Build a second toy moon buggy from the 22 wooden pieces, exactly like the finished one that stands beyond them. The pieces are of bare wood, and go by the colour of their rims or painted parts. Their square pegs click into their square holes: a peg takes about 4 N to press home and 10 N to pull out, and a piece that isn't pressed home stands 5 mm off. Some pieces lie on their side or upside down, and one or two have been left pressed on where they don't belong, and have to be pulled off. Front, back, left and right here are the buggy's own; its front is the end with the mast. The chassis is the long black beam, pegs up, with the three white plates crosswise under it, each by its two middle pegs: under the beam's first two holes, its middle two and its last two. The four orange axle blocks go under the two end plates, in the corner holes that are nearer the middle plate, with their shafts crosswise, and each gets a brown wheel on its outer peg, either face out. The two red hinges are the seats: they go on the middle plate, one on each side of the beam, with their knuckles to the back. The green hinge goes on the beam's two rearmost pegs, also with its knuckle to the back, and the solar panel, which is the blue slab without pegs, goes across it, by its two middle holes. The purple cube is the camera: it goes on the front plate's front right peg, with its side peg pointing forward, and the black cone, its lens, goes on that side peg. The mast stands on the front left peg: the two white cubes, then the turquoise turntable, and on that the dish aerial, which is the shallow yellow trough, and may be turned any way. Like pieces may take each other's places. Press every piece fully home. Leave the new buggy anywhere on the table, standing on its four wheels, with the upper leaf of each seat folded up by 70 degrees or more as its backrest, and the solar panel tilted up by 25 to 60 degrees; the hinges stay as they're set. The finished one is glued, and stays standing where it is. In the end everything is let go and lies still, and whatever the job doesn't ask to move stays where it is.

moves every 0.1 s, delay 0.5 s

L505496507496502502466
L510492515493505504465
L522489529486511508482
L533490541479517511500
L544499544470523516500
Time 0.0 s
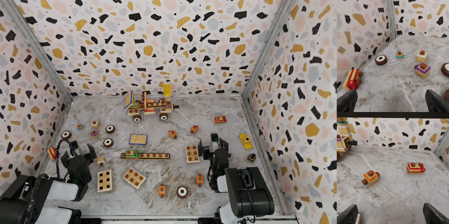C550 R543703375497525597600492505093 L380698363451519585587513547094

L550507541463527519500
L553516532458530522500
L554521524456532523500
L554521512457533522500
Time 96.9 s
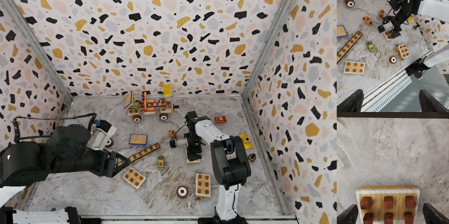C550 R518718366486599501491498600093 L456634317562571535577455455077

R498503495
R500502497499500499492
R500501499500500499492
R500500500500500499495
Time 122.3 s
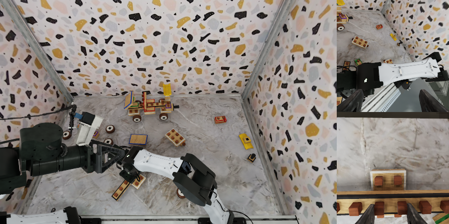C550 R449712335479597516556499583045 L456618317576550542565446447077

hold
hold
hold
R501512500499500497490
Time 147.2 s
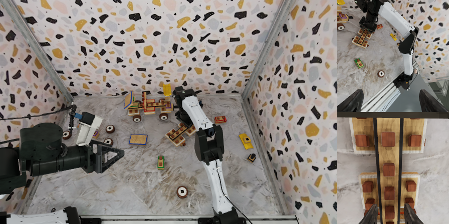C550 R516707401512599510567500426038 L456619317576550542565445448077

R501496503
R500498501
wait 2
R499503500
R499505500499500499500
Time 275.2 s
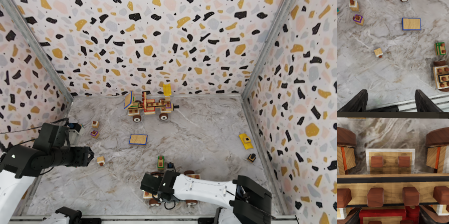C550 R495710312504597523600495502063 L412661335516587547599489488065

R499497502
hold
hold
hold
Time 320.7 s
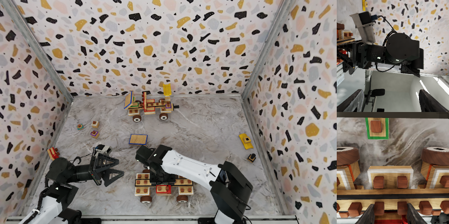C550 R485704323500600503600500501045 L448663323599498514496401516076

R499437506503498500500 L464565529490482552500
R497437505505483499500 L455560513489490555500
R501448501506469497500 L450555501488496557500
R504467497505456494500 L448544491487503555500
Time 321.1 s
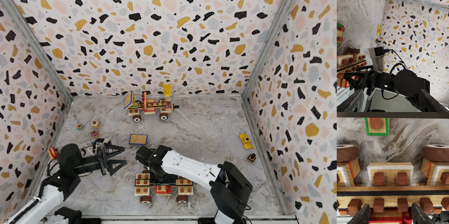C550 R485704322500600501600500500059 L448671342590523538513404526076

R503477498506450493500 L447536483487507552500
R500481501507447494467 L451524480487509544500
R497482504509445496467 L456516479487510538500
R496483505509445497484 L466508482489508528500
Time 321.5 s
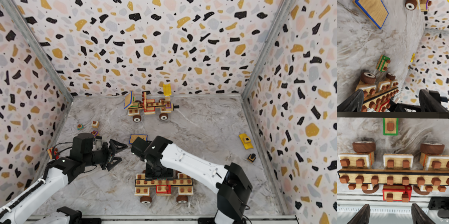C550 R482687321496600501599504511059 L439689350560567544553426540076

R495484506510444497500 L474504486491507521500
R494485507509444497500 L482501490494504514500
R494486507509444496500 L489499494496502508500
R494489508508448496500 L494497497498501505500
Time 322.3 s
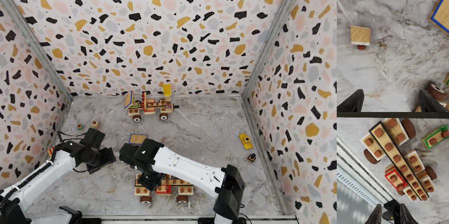C550 R479682314503600501545498589027 L421700343513596525590478538076

R503510513502489491500
R504502512504493495500
R504496512505495497500
R504492512506496499500
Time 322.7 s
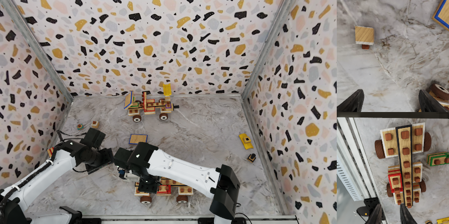C550 R478684312508600501508498600027 L420699343511596524591480537076

R504492511506496499500
R503492511505496499500
R503492511505496499500
R502493510505497500500
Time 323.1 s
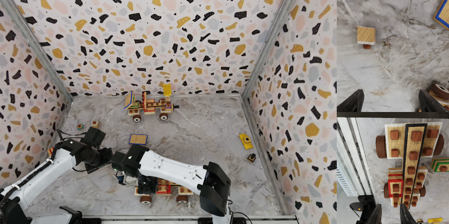C550 R478689313515599500502500600027 L420699343510597523591482538076

R501494508504498501500
R500496505
R499496503
R499496501
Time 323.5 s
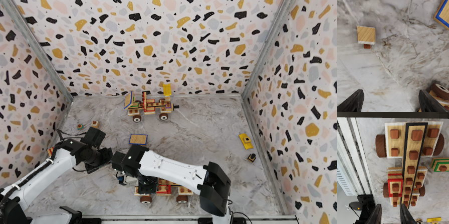C550 R478688313516599501500499600027 L420699343510597523591482538076

R499497501
hold
hold
R502503501499501499500
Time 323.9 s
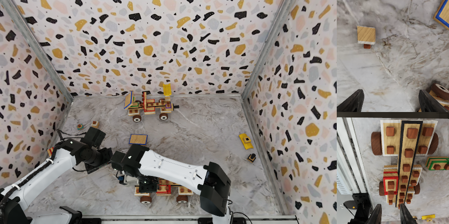C550 R479688315517598504498496600027 L420699343510597523591482538076

R503508501499501497500
R505517501498501495500
R507526501497501493500
R508532501497501492500
R508534501497501492500
R506531501497500494500
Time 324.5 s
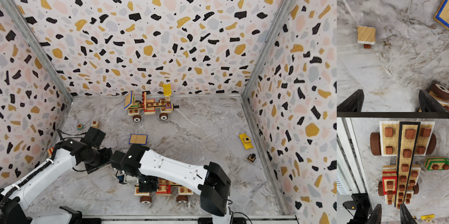C550 R479687315517599505498496600027 L420699343510597523591482538076

R505528500498500495500
R504523500498500495500
R504520500498500495500
R504517500498500496500
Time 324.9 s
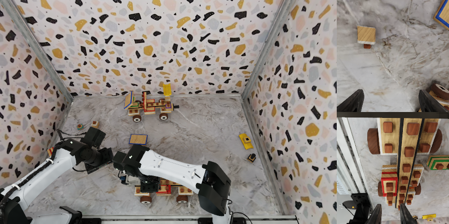C550 R481692316521598503499497600027 L420699343510597523591482538076

R505516499498500496500
R505515499498500496500
R504513499498500496500
R504512499498500496494
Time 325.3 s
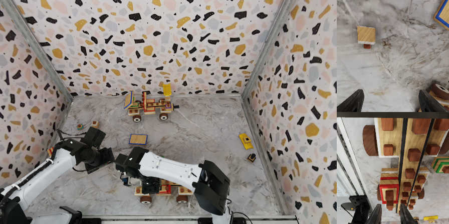C550 R481696316522598502499498600027 L420699343510597523591482538076

R504512498498500496494
R504511498498500496500
R502508499499500497500
R501503500
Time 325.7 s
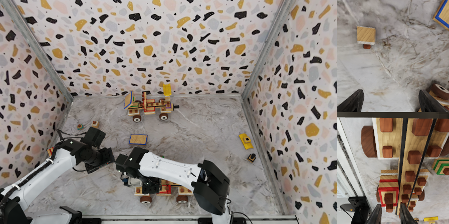C550 R481697316522598502499498600027 L420699343510597523591481538076

hold
R501500499500500500478
R501500499500500500478
R501499500500500500488
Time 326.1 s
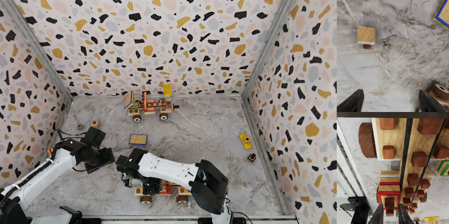C550 R482700316525597501499500600022 L420699343510597523591481538076

R501499500500500500488
R501499500500500500488
hold
hold
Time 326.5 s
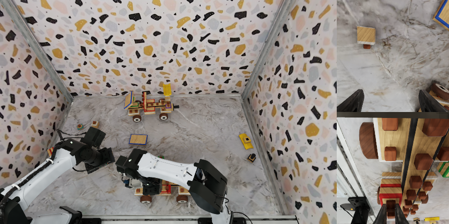C550 R482700316525597500499500600012 L420699343510597523591481538076

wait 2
R501498500500500504490
R501497500500500508490
R502494500500500517490
R499492501500500526490
R495489501500499535490
R490488501500499541490
R486488501500499544490
R485488501500498544490
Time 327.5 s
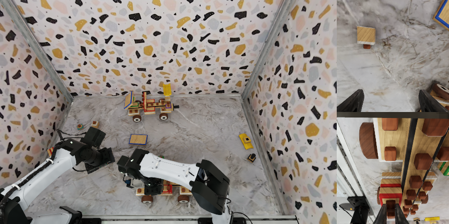C550 R485700316524597501499500600013 L420699343510597523591481538076

R484489501499498544490
R485490501499497544490
R487492501498497543490
R489493501498496542490
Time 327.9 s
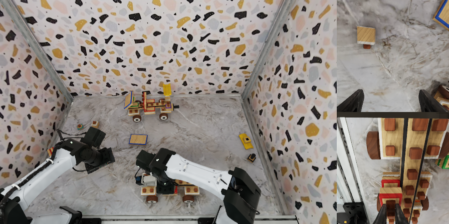C550 R491697316493600502500498600013 L420699343510597523591481538076

R493495500499496537490
R496497500500496532490
R498499499500496527490
R500500499500496524490
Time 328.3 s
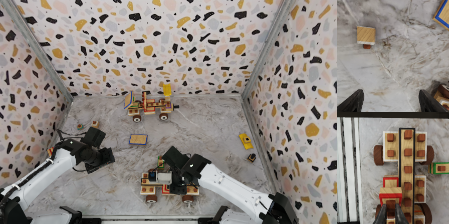C550 R492695316452588503502497600013 L420699343510597523591481538076

R500500499501496521490
R501499499501497518490
R501499499502497515490
R501500499502497513490
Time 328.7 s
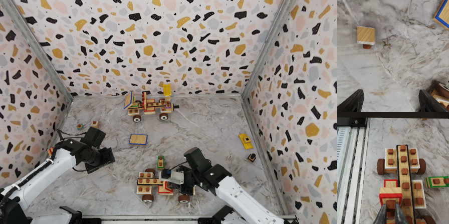C550 R493694316424565503502499600013 L420699343510597523591481538076

R501500499502498510490
R500500498502498507490
R500501498502498504490
R499502498
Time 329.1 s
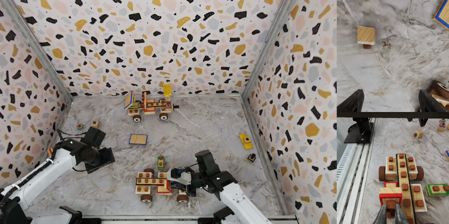C550 R494694316412548502501499600013 L420699343510597523591481538076

R499502499
R499501499
R499501499
hold
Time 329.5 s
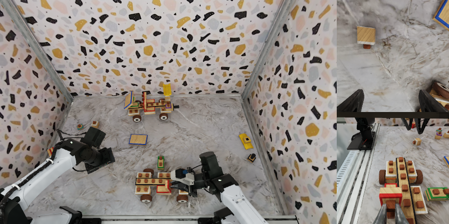C550 R494694316409540501501499600013 L420699343510597523591481538076

hold
hold
hold
hold
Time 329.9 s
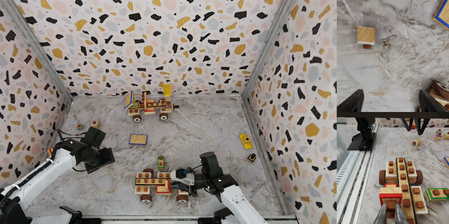C550 R494694316408540501500499600012 L420699343510597523591481538076

hold
R500500499500500500523 L493497508500504503515
R500500500500500500523 L487494515500508507515
R500500500499500500518 L471489529498517514508
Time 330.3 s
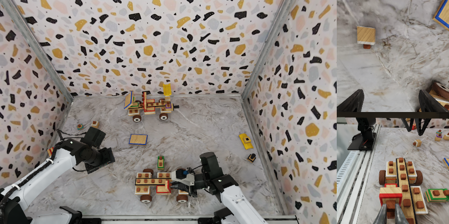C550 R494694316408539501500498600012 L420699343510597523591481538076

R499496502 L455486537496524520500
R507488502 L437487542491533525500
R516483503 L426489540486540528500
R521463503 L417494531480544527500
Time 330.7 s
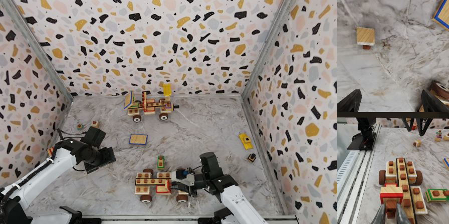C550 R494695316408540500499498600034 L420698345510597523592482536090

R520445498501497502500 L413497523476547525500
R508455488497491489500 L411501511472547520500
R497476479492487475500 L410503504469547517500
R493498477492488465500 L415507495467545512500
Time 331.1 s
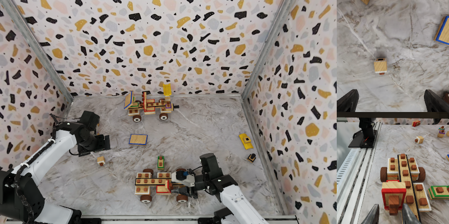C550 R497696317409542502502500600034 L404693363496598520599501515090

R499510484495493459500 L421509489467543508500
R506511494501499460500 L432511483469538504500
R508508501505502462500 L440511479470534501500
R508504506509504466500 L452511478474529500500
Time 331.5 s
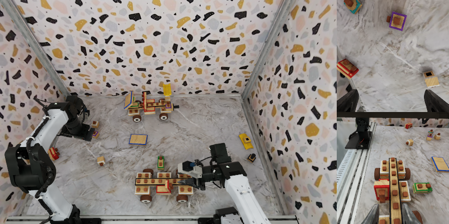C550 R500682318413550499496496600034 L376692374481598505595520475090

R507500509511504470500 L460512478477524498500
R506496511513505475500 L474520479482518498500
R505494511514505478500 L483527482486513498500
R504491511514505483500 L490528485490508499500
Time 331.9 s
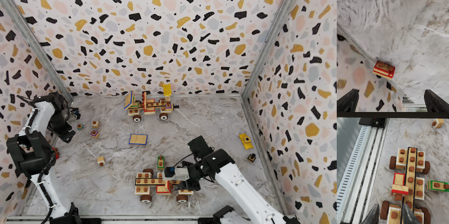C550 R497684313439578488482501598034 L352696376473596489579516440090

R503490511514505486500 L494529486492505499500
R502489511512505489500 L495521489494503499500
R500489510511505491500 L495514489495501500500
R500490509509504494500 L496509490495501500500
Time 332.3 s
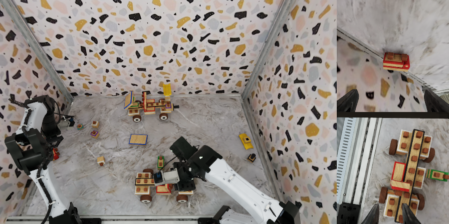C550 R496684313462592496478495598034 L342700373471594481566505425090

R500490508507504496500 L497508488494500499500
R500491506505504498500 L498507487494500499500
R499492505504503500500 L498507487494500499500
R498493504503503500500 L499507487494500499500
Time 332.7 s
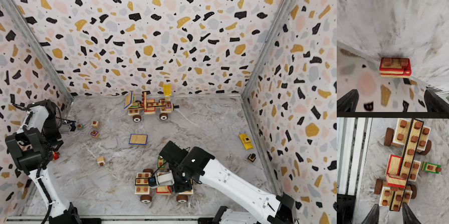C550 R496682315475596507477487596034 L341705372470593480563504422090

R498493504502503501500 L500505491495500499500
R498493503502502501500 L501502494497500499500
R498494503 L501500497
R499496501 L501499498
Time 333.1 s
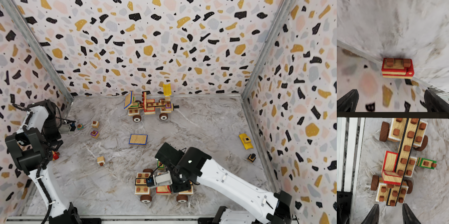C550 R497682316479597512478483596034 L340706372470593479563503422090

R499498500
hold
hold
hold
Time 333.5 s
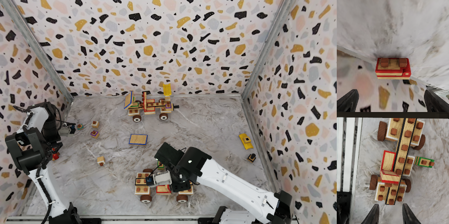C550 R496681316479597514479482596034 L340707370471593476563500422090

hold
L497506499
L495513497
L492521496
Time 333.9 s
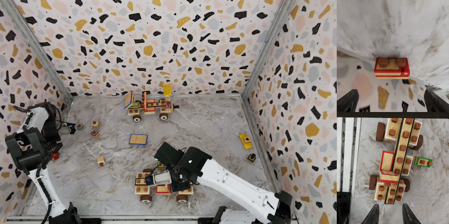C550 R496680316479597514480481596034 L340708369471592475563499422090

L489525499
L488523502504501502500
L489520505504501503500
L491515506504501503500
L492511507504501503500
L494508507503501502500
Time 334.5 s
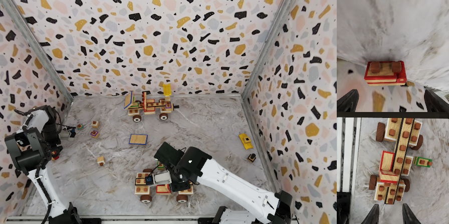C550 R496680316479597514480481596034 L339714365473592472564495423090

L495505506503501502500
L496503506502501501489
L497503505502501501489
L497502505501500501493
